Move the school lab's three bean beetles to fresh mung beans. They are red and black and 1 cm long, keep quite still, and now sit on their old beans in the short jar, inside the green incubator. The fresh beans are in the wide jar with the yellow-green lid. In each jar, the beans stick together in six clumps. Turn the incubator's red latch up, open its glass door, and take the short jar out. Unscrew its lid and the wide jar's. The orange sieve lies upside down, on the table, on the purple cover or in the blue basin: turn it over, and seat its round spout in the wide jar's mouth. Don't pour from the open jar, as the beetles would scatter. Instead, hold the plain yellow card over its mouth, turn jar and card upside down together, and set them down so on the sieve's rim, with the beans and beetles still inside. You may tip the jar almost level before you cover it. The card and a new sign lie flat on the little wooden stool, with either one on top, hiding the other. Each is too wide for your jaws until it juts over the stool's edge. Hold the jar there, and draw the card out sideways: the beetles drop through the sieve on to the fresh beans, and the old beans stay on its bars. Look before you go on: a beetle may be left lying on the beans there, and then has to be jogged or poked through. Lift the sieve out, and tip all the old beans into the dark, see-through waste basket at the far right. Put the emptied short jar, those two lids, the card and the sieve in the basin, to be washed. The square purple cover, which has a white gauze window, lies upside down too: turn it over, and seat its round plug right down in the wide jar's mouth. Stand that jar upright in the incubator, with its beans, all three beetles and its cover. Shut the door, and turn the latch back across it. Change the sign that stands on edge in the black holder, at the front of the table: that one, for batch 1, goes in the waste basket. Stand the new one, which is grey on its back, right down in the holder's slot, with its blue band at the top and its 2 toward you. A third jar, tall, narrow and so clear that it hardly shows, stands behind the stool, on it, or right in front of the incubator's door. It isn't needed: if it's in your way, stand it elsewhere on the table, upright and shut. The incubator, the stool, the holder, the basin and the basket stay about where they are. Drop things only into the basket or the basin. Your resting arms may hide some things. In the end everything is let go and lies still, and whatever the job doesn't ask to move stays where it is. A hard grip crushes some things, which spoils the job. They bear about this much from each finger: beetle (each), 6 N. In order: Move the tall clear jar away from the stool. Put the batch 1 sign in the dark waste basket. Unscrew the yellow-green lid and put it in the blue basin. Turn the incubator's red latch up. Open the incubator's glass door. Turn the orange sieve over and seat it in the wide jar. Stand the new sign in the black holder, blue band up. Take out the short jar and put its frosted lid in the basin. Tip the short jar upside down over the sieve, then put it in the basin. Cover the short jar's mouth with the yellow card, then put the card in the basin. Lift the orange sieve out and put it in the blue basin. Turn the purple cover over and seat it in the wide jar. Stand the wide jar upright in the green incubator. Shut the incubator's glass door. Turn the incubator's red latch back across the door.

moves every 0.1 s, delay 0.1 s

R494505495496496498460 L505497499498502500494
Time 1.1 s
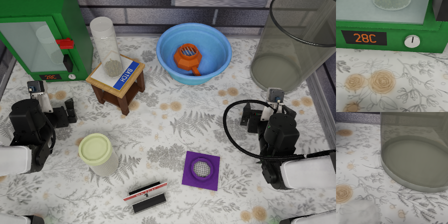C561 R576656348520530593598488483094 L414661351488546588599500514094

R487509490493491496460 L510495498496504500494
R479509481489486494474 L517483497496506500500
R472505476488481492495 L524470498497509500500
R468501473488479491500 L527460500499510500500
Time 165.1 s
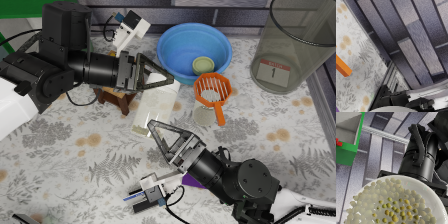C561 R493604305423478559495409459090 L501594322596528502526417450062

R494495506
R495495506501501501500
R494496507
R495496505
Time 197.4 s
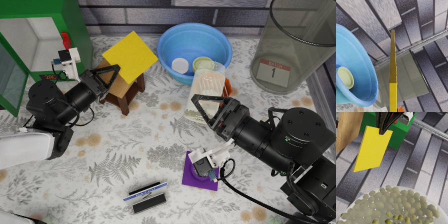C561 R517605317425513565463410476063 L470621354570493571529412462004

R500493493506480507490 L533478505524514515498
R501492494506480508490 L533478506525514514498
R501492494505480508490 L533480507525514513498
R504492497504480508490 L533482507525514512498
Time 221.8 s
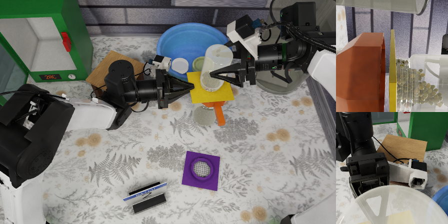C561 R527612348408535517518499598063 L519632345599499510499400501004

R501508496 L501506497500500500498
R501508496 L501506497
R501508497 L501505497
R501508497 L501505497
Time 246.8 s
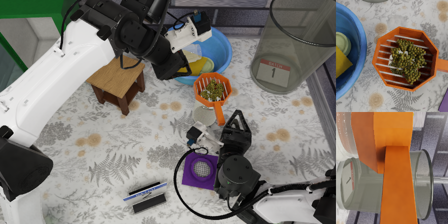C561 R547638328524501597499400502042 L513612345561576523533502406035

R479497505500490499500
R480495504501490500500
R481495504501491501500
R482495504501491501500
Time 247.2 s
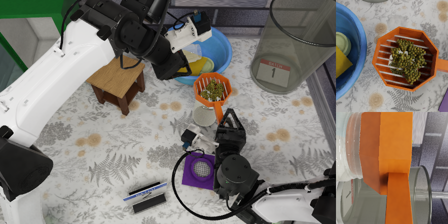C561 R542638329515502599497400503042 L513612345561576523533502406035

R482495503501491502500
R482494503501491502500
R483494503501492502500
R487495502501493502500
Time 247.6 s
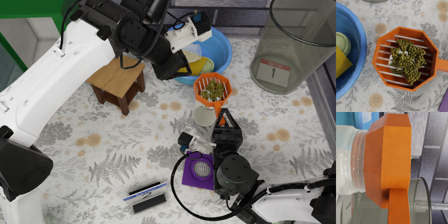C561 R538639329507502600496400503042 L513612345561576523533502406035

R491496501501495502500
R493496501501497502500
R496496501
R497496501
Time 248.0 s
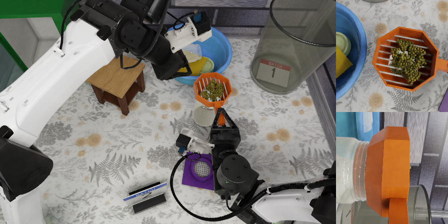C561 R536639329502503600496400503042 L513612345561576523533502406035

R497496501
R497496501
R497496501
R498496501
R498496501
R498497500
R498497500
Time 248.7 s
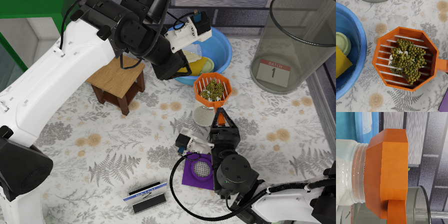C561 R536638329502502600497400502042 L513612345561576523533502406035

R499498500
hold
hold
hold
R501500500500500500460
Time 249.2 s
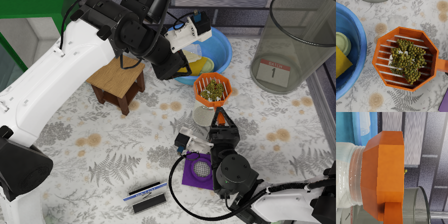C561 R535638330501502600498400502042 L513612345561576523533502406035

R500500500500500500460
R501500500500500500481
R501501500500500499487
R501501500500500499487
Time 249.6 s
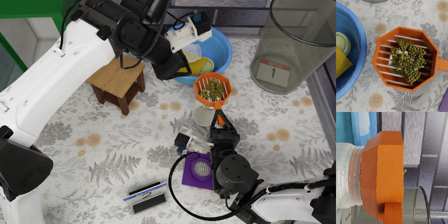C561 R535638330501501600499400501015 L513612345561576523533502406035

R501501500500500499487
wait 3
R500500499
R500497499
R500493499501500501490
R501490500
R500487500
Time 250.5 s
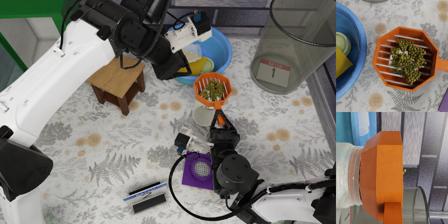C561 R535637329501501600498400501015 L513612345561576523533502406035

R500486500
R499487501
R499487501500500500490
R498486502499500499490
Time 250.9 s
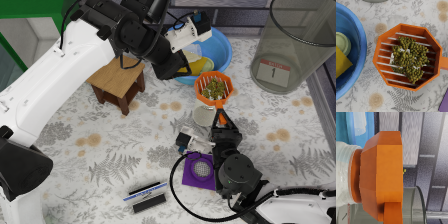C561 R536635329501502600498400502015 L513612345561576523533502406035

R502476505
R505468508499502499490
R515459514499504500490
R523454520499506500490
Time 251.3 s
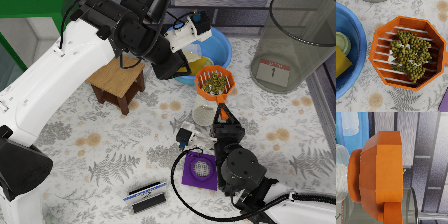C561 R536628330501501600498400501015 L513612345561576523533502406035

R532453525499507500490
R535454526499507500490
R535457529499508499490
R535457531499509498490
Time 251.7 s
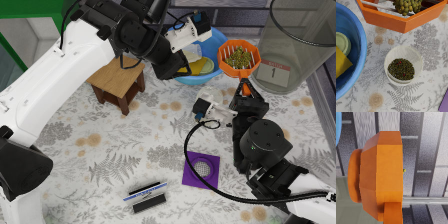C561 R548612338512500599500400499015 L513612345561576523533502406035

R536456533500511499490
R537456534502512499490
R538458536503514499490
R539460536504515499490
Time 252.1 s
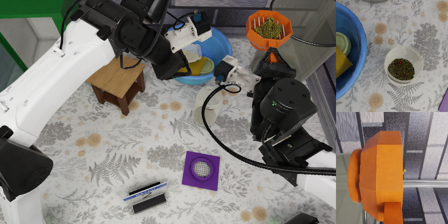C561 R561599349527498596500400498015 L513612345561576523533502406035

R537465534505515500490
R534470532507516500490
R531475528508515501490
R530479529510516501490
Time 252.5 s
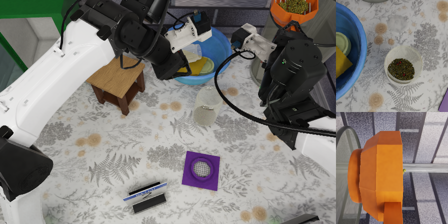C561 R573593361541496591497400497015 L513612345561576523533502406035

R532479529511518501490
R530477526512517501490
R526482524512515501490
R522485520511513501490
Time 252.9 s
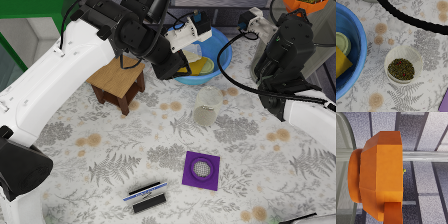C561 R581594373554493584494400496015 L513612345561576523533502406035

R518488518510511501490
R515489515509509501490
R511489511507507501490
R508489507506505501490
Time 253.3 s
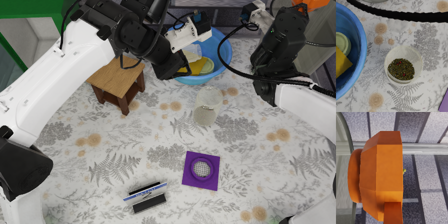C561 R585596380562490578492400494015 L513612345561576523533502406035

R505490505505503501490
R504491505504502501490
R504493506504502501490
R504494507503502501490
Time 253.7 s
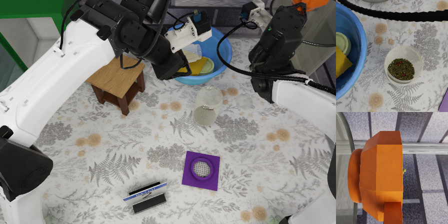C561 R585597382563490577492401494015 L513612345561576523533502406035

R504495507503502501490
R504493505503502501490
R504491503504502501490
R504490502504502501490
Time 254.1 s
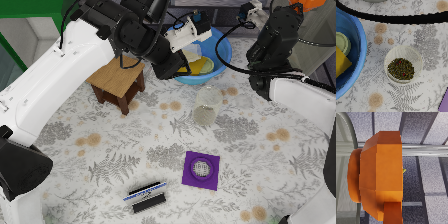C561 R585599383563491577491400496015 L513612345561576523533502406035

R504489501504502501490
R504489501504502501490
R504488501504502501490
R504488501504502501490
R504490500504502501490
R503494499
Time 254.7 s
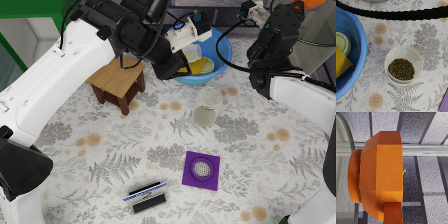C561 R585597384564490577492401494015 L513612345561576523533502406035

R502498500
hold
hold
hold
